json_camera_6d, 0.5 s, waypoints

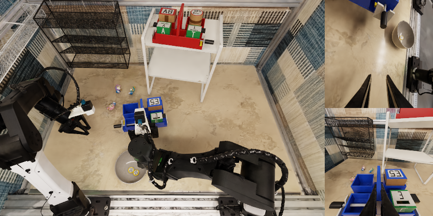R -76 27 637, -13 -80 58, 99 -12 5, 8. L -316 92 690, 61 59 53, 18 54 -82, 29. Camera 744, -1 -52 -86
{"right": {"position": [-0.076, 0.027, 0.637], "rotation": [-0.032, -0.581, -0.814, 0.991, -0.124, 0.049], "gripper": 0.008}, "left": {"position": [-0.316, 0.092, 0.690], "rotation": [0.774, -0.591, -0.224, 0.178, 0.544, -0.820], "gripper": 0.029}}

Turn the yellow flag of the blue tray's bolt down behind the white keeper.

{"right": {"position": [0.034, -0.067, 0.603], "rotation": [-0.023, -0.583, -0.812, 0.993, 0.083, -0.088], "gripper": 0.000}, "left": {"position": [-0.316, 0.092, 0.690], "rotation": [0.774, -0.592, -0.224, 0.178, 0.544, -0.820], "gripper": 0.029}}
